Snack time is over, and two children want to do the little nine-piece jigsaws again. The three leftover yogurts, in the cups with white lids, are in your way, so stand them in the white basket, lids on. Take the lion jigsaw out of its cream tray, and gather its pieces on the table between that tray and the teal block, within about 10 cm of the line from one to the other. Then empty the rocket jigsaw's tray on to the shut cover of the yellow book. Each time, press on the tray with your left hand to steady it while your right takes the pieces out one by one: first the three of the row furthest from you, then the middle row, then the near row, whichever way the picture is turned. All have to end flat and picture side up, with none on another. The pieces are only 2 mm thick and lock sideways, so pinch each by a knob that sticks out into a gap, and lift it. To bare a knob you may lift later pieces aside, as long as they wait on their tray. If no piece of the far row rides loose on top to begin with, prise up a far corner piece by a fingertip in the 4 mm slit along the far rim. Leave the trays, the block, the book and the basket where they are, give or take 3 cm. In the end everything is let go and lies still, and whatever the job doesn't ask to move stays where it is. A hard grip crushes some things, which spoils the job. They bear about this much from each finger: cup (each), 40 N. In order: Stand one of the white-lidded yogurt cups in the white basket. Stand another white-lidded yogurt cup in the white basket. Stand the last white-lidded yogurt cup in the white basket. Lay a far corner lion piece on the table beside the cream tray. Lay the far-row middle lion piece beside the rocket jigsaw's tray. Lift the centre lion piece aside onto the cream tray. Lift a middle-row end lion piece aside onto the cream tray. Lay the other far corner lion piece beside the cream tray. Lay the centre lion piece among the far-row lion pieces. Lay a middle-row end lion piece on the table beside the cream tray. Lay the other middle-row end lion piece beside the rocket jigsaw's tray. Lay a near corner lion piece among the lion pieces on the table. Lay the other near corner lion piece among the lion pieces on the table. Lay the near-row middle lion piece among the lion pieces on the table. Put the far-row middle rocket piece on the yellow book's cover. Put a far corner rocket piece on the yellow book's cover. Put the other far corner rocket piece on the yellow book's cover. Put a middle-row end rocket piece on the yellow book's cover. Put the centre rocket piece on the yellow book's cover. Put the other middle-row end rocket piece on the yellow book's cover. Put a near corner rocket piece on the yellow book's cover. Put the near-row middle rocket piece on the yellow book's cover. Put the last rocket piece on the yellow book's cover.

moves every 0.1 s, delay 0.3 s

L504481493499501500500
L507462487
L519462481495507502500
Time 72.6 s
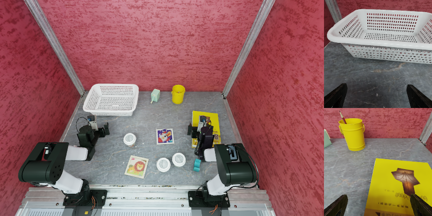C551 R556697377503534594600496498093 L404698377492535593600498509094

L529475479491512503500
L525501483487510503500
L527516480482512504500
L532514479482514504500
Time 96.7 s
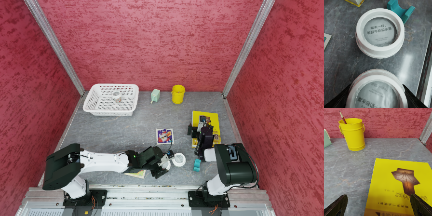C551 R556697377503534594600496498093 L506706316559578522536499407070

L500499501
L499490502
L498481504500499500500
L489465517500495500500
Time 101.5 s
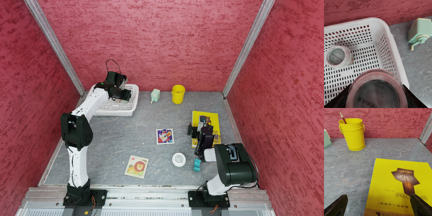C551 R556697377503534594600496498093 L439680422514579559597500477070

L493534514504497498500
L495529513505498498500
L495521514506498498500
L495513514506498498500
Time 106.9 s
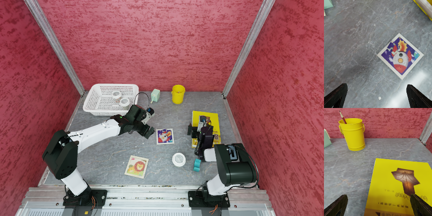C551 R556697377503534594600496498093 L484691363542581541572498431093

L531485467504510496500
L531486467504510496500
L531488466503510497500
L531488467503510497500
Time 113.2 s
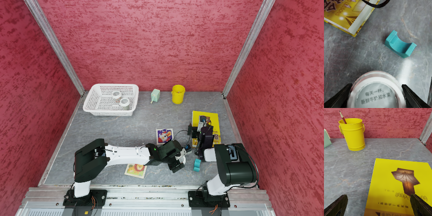C551 R556697377503534594600496498093 L527705323559578521535499406074

L500497500500500500494
L500498500500500500495
L500498500500500500507
L500498500
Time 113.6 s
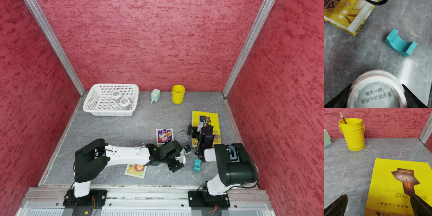C551 R556697377503534594600496498093 L527705323559578521535499406071

L500498500
L500498500
L500498500
L498489502500499500500
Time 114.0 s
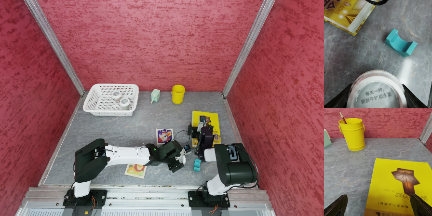C551 R556697377503534594600496498093 L527705323559578521535499406071

L496480503500498500500
L483464514500492500500
L471449524500487499500
L466434533501483496500
L463426541502480494500
L462429542503479494500
L460436540502479496500
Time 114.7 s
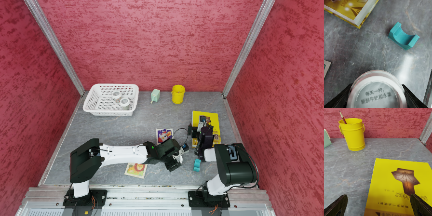C551 R556697377503534594600496498093 L519698326553581524541499409071

L460454536501482497500
L460466534501484498500
L461475533501486498500
L474480523501490497500
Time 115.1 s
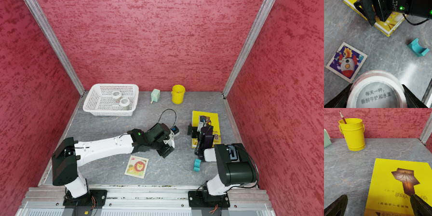C551 R556697377503534594600496498093 L508681338550579535558500419071

L475483523502491496500
L473485524502491496500
L467486529502489496500
L474488523502492496500
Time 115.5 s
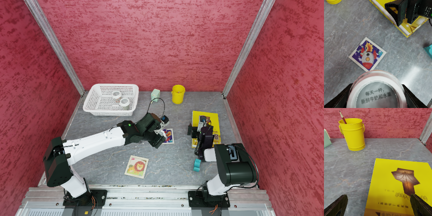C551 R556697377503534594600496498093 L497678346544581540567500426071

L475489522502493496500
L474490522502493496500
L468490527503492496500
L475488522503494496500
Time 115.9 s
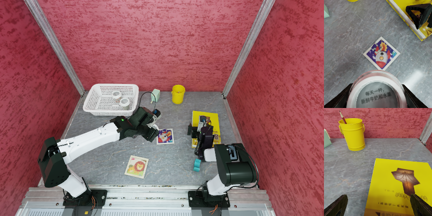C551 R556697377503534594600496498093 L488677354539580545575500433071

L476488521504495496500
L477487522504495496500
L470488528504493496500
L477487523504495496500
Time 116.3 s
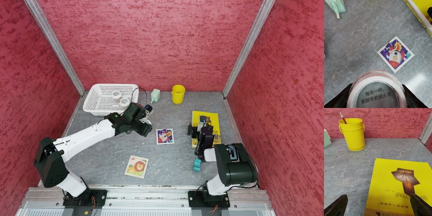C551 R556697377503534594600496498093 L478677361535581548581500441071

L477487523504495496500
L477487523504495496500
L471487528504494496500
L478487524504495496500
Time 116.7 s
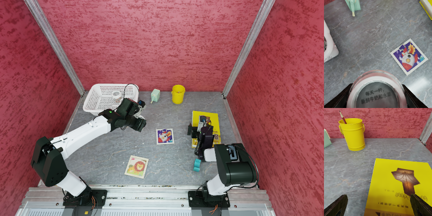C551 R556697377503534594600496498093 L469677368530581550585500448071

L479487525504496497500
L479487527505496497500
L473487533505494497500
L480488528504495497500
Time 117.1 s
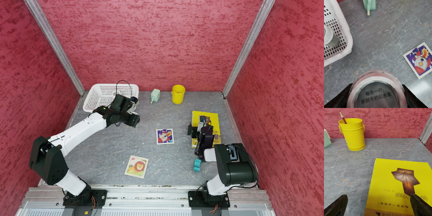C551 R556697377503534594600496498093 L459677374526581552589500455071

L480489529504495497500
L479490530504495497500
L472490535504493497500
L478491529504495498500
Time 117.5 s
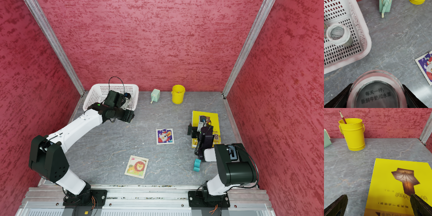C551 R556697377503534594600496498093 L451677380522580555592500462071

L479491529504495498500
L478490529504495498500
L471490535504493497500
L476490529504495498500
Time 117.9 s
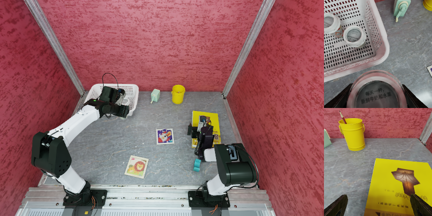C551 R556697377503534594600496498093 L442677387518580557595500470071

L476491528504495498500
L476492529503495498500
L470491534504494498500
L476492528504495498500
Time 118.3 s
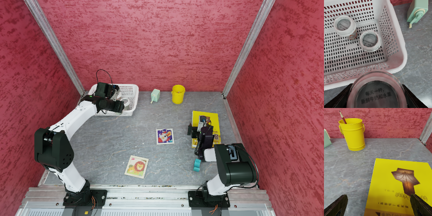C551 R556697377503534594600496498093 L433676395513580558597500477071

L475493527503495499500
L475492529503495499500
L468491535504493499500
L474493527504494499500
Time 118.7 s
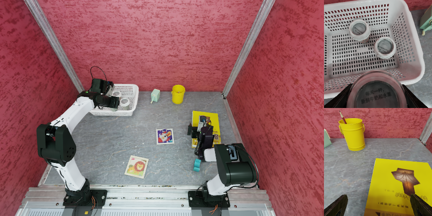C551 R556697377503534594600496498093 L424677402509580559599500485071

L473495526503494499500
L472494528503494499500
L466492535504492499500
L471494527503493499500
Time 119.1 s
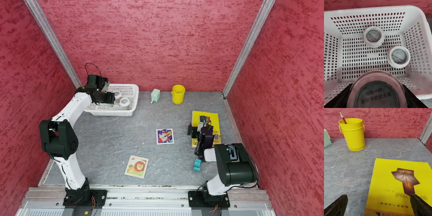C551 R556697377503534594600496498093 L416676409505580560600500492071

L471499524502492499500
L471502525502491499500
L465504531503489499500
L467517527503491499500
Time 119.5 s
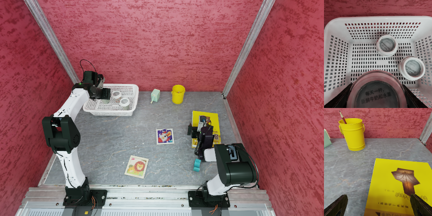C551 R556697377503534594600496498093 L407676417501580561600500499071

L472529520503493499500
L480536516503496499500
L487540517504498500500
L490538517505498500500
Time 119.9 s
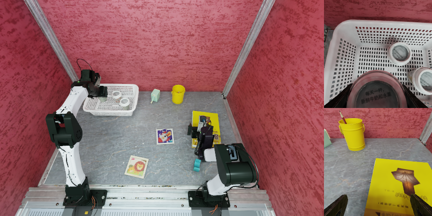C551 R556697377503534594600496498093 L399681423497580560600500506071

L491533516506498500500
L491524516507499500500
L491515516508499500500
L491511516508499500500
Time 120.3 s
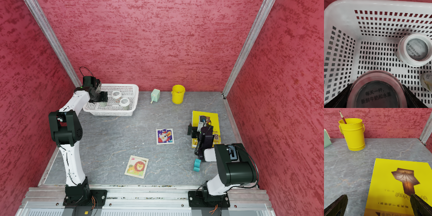C551 R556697377503534594600496498093 L397696423496582557600499507071

L492510513507499500500
L493511512506499500500
L493511510505499500500
L493511510504499500500
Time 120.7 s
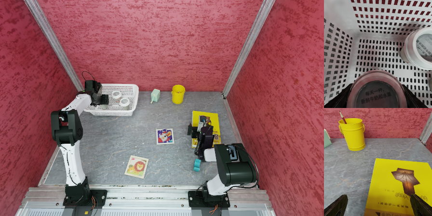C551 R556697377503534594600496498093 L396700425496581559600500507071

L493510509504499500500
L493511509504499500500
L493509508504499500500
L493507508504499500500
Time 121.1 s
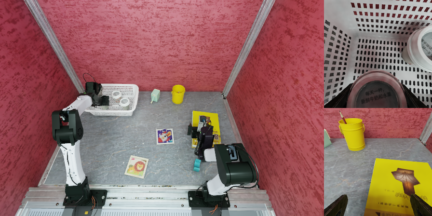C551 R556697377503534594600496498093 L396703425496580560600500507071

L493504508504499500500
L493503508503499500517
L493504507503499500517
L493504507503499500511
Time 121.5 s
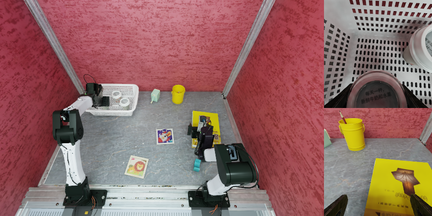C551 R556697377503534594600496498093 L396704425496580560600500507071

L494505505
L497506502
L500505500
L501503499
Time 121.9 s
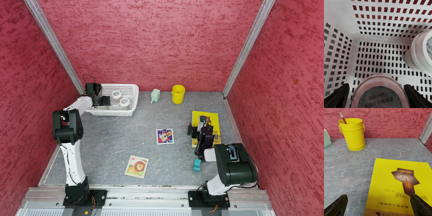C551 R556697377503534594600496498093 L395704427495578563600500508087

L501501499
L501501499
L501501499
L501501499
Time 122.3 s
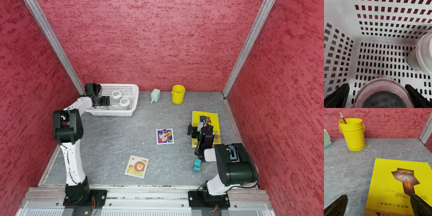C551 R556697377503534594600496498093 L394705428495578563600500508087

L501501499
L501501499
L501501499
L501501499
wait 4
R492500494497497498500 L501487495
R485501489494493495500 L501472490
R479501484491491493500 L502457487
R481502486492492494500 L501453491
R480507483490491493500 L502437492505500500500
R480511482488491493500 L502428492507500500500
R476508480488489492500 L503423488507500500500
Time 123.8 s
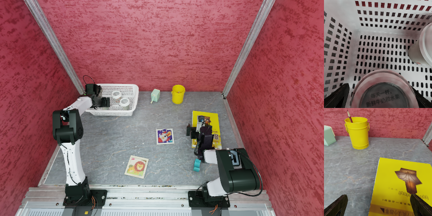C551 R552695375498537593600493505093 L395705423496582557600499509087

R482506485490491493500 L503435490507500500500
R478505482488490491500 L507444483508506499506
R472504479486487489500 L512454476508513498506
R464502473485484488500 L517465467508520496500
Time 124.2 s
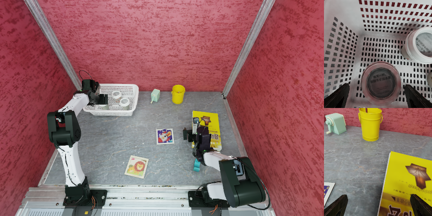C551 R546697369493546589598488515093 L395692421495581559600499509087

R465503471484484487500 L518470465511524496500
R468508468482485485500 L520474466513527496500
R470510466480485484500 L523476468515529495500
R471509466481485484500 L526475470517530495500
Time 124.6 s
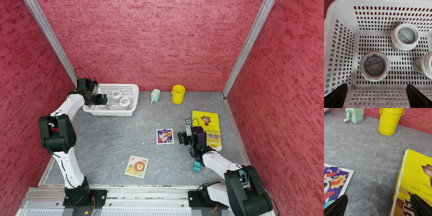C551 R535695363483556581593482532093 L399687410507580560600495495093

R473507466481485484500 L527474470518530495500
R473508465482485483500 L528474470518530495500
R473510465481485483500 L528475470518531495500
R474511464481485482500 L529478470518531495500
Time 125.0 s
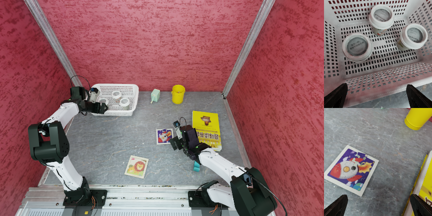C551 R522696355477570567583478551093 L404688397527576559595489471093

R475510464481485482500 L530481469517531494500
R475508464482485483500 L533484468517531494500
R476507464482485483500 L536485467517531494500
R477507464482485483500 L538488466516531494500
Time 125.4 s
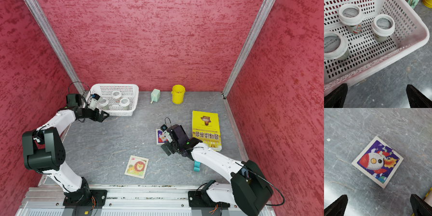C551 R510696346477583551569477569093 L411688387547568556583487446093

R477507464481484483500 L539489467516530493500
R487506472485489487500 L531488475513523494500
R488506470485488487500 L533490474512523494500
R486505468484487486500 L537492473512524494500
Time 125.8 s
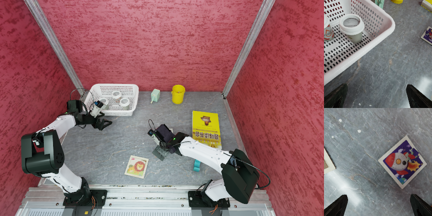C551 R499697338482592535553479582093 L420690378564560547565489425093

R487504473487489489500 L532492476510520494500
R484504470486487488500 L533496474509521494500
R486504467484487487500 L534498472509523493500
R488503473486488488500 L528498476507519493500
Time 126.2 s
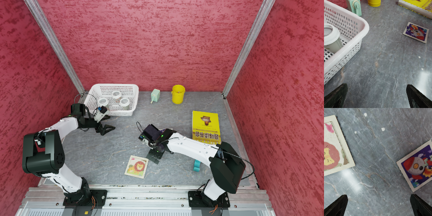C551 R491697332487596523541484590093 L429692372575555537548494413093

R486503470485487488500 L531503473506521493500
R488503467484486486500 L534506470506523492500
R490502471486488487500 L529503474505519493500
R499503476489492490500 L531504471505520492500
